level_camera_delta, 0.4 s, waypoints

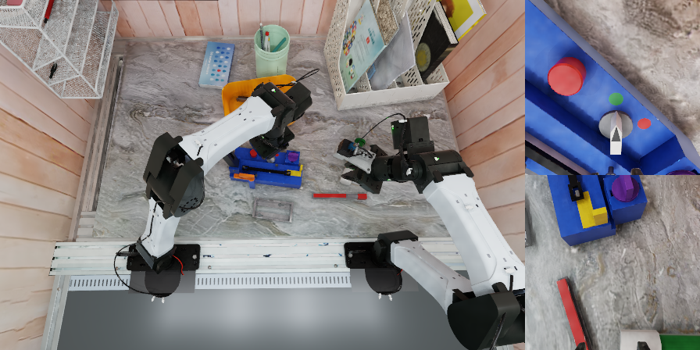R 215 681 227, -52 82 23, 39 -1 92, 29. L 18 725 300, 0 100 -1, 80 1 60, 18. Camera 808, -1 95 30, 100 1 0

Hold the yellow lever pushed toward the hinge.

R500500500500500500501 L500498499501500500499
